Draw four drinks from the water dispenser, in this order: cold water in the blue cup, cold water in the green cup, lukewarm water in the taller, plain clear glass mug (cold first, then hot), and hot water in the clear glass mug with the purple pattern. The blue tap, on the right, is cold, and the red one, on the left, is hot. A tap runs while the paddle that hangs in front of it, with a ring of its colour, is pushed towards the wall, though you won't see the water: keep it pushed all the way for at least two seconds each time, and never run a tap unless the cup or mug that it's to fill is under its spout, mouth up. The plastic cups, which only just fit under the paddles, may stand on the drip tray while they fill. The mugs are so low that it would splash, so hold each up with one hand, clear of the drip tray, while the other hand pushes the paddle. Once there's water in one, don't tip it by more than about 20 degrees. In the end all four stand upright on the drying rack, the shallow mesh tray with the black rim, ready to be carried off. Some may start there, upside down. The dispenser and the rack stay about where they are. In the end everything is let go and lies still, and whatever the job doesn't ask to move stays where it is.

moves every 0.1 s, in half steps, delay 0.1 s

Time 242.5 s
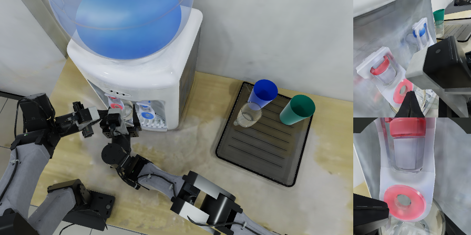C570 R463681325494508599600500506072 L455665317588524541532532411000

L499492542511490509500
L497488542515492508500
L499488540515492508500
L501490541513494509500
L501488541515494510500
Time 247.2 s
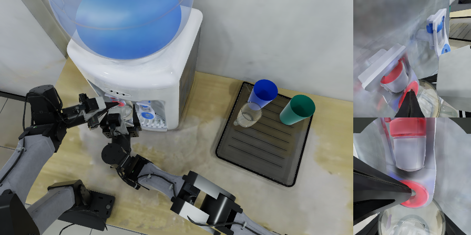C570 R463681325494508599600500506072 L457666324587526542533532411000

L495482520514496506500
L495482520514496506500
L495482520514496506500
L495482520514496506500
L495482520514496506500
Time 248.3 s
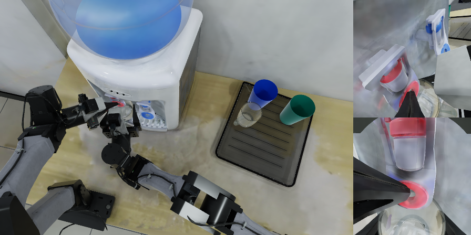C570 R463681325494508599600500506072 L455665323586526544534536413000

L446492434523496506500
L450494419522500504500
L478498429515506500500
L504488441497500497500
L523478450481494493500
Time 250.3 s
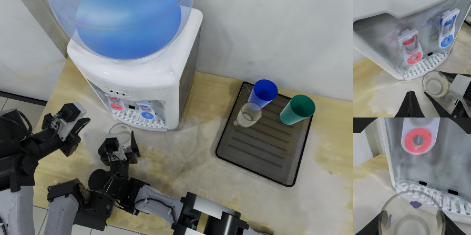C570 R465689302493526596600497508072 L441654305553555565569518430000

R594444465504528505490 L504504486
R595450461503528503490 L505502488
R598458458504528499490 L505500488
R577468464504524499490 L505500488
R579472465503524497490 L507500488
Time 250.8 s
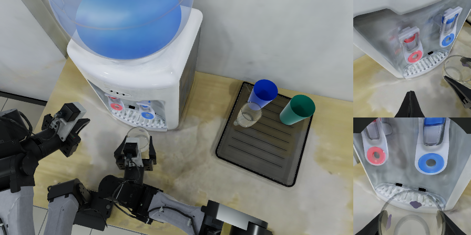C570 R480682297504525597600501495072 L441655305552556565569517430000

R588474465505524495490 L507500488
R603472460504526493490 L505500488
R586470467507524494490 L505500488
R589470471507524494490 L506500490
R598474470506524492490 L506500490
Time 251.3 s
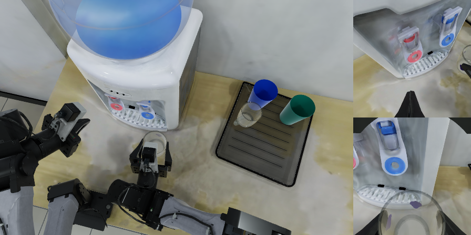C570 R492679293513527595599504486072 L441655305552556565569517430000

R614476470505526488490 L506500490
R597474477507524488490 L506500490
R600472480509524487490 L506500490
R610474483510524485490 L506500490
R625472485510526483490 L506500490
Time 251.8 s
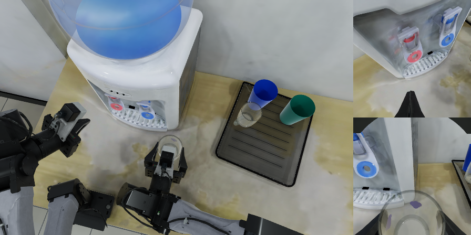C570 R503679289520530593597505478072 L441655304552556565570517430000

R607470490510522483490 L504500493
R606468491512520484490 L503500495
R608468492512520482490
R619468493512522482490
R597466497512520482490
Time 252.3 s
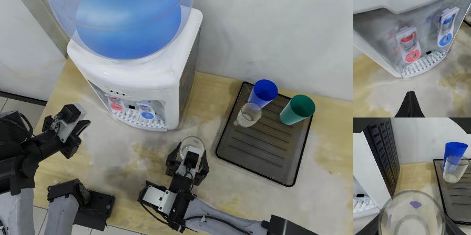C570 R522678289531531590594506466072 L441655304552556564570516430000

R596468496511518480490
R599470497511518480490
R614472499510520478490
R590468502511516480490
R584468503512516482490
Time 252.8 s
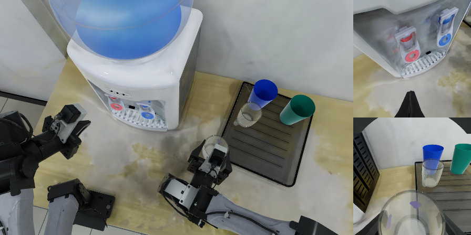C570 R540678289541531586590504456072 L441655303552556564570516430000

R583470506512516482490
R600474507509520481490
R581474506507518481490
R575474508508516483490
R576478512506516486490
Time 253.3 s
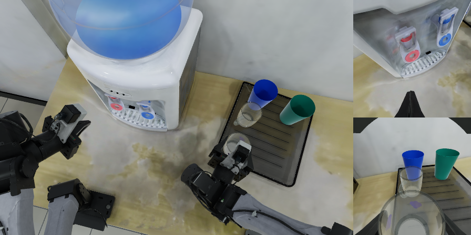C570 R553677291548529583586504449072 L441655303552556564570516430000

R594484511504520486490
R572482511503516489490
R564484513504512491490
R567488516502512491490
R585494520500516492490
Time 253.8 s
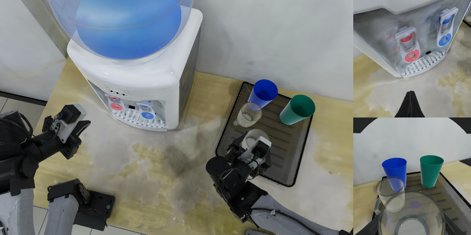C570 R568677294557526578580502441072 L441655303552556564570516430000

R561490516500512494490
R555490518503510495490
R561494518501510496490
R563500516499510496490
R563512516496510495490
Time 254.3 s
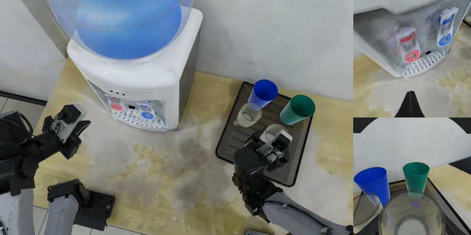C570 R585675297566523571573503431072 L441655303552556564570516430000

R555524518496508495490
R541546513495504495490
R526554509496502495490
R506542507
R500532506
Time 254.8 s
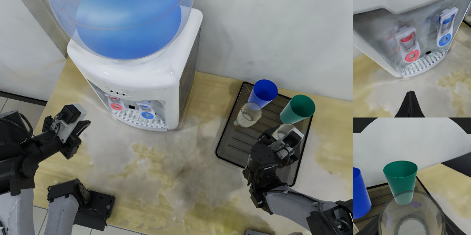C570 R593684299570524568570498429072 L441655303552556564570516430000

R501524504
R502524499
R503526497
R503522497
R503524497
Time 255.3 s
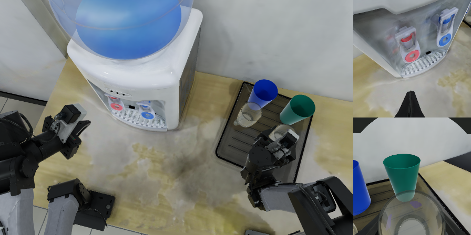C570 R592687300569523569571501429072 L441655303552556564570516430000

R503522495
R503522495
R503524495
R503524495
R503520495495502497490
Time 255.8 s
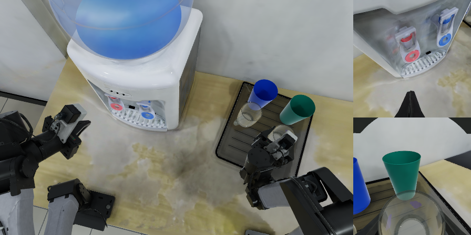C570 R592690301569522569570502429072 L441655303552556564570516430000

R503514495
R503512495
R504514493493502498490
R504516493493502498490
R504516493493502498490
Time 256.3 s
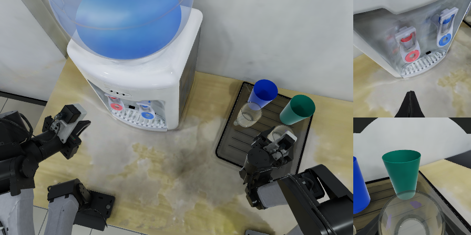C570 R592690301569522569570502429072 L441655303552556564570516430000

R504516493493502498490
R504516493493502498490
R504516493493502498490
R504514493493502498490
R503512495495502497490
R503508495
R503508497
R503506497
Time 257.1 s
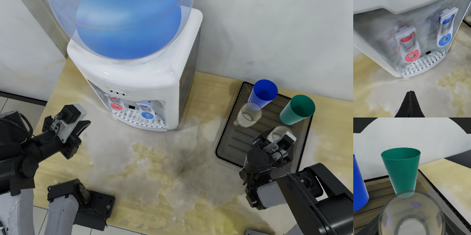C570 R592691300569522569570501429072 L441655303552556564570516430000

R503506497
R503506495
R503506495
R501506498
R503506495
R503506495
R501506498
R503506495
R501506498
R503506495
R503506495
R501506496496502499520
R503506497496502499520
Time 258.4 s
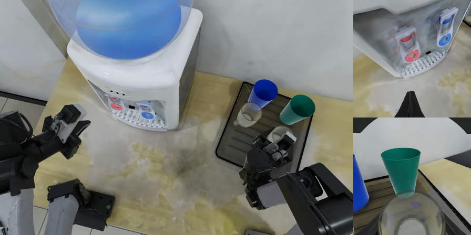C570 R592691300569522569570501429074 L441655303552556564570516430000

R503506495496502499515
R501506496
R501506496
R501506496
R501506498
R503506495
R490502486
R478498475
R468492461
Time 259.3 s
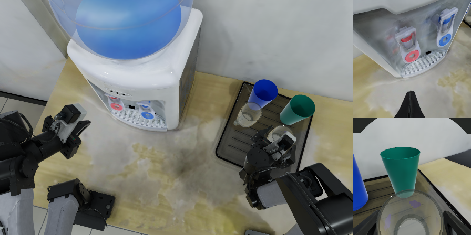C570 R592691300569523569570501429091 L441655303552556564570516430000

R459486451
R456482440495504497500
R458484431493508496500
R475492441491508492500
R485480448490510488500
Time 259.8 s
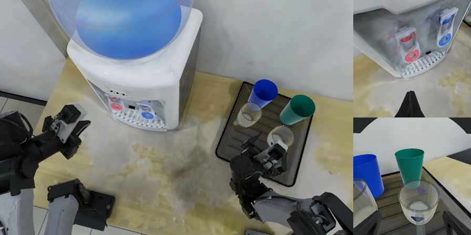C570 R580686292565524572573506432091 L441655303552556564570516430000

R491466453490512486500
R484448459493508490500
R493444460494508487500
R507460459489506484500
R514468461489506482500
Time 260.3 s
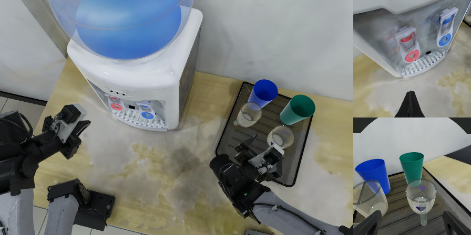C570 R575680289566526570571508430091 L441655303552556564570516430000

R514474469493504483500
R509476479496502485500
R508478485498502486500
R506476490501502487500
R502474493502500487500
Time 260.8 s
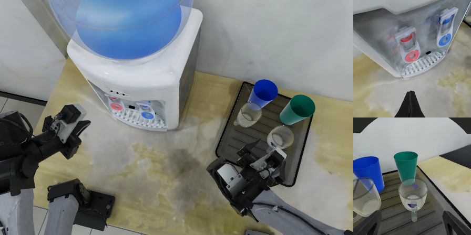C570 R577680285569528567569503428091 L441655303552556564570516430000

R500474494502500487500
R500474494501500487500
R500476494501500487500
R501476496501500487500
R501476496501500487500
